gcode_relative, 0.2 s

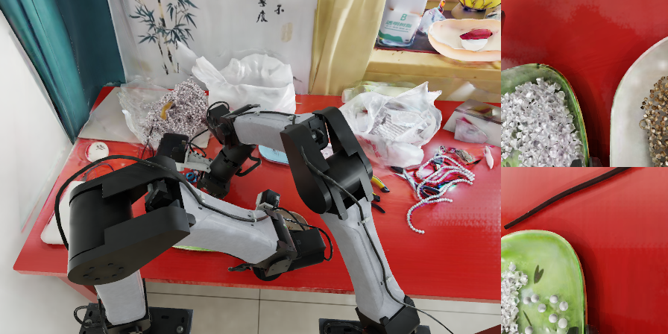R 276 149 25, -40 56 -73, 89 5 -45, 6. L 197 43 25, 61 31 -73, -11 -88 -46, 6. Camera -120 3 699, 60 4 -80, 6 -100 0

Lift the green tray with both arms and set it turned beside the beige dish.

T1 G91 G1 X4.0 Y1.6 Z3.5 A0.5 B-0.7 C-0.8 S0.0
T2 G91 G1 X-2.3 Y6.2 Z2.8 A2.6 B0.9 C-0.8 S19.4
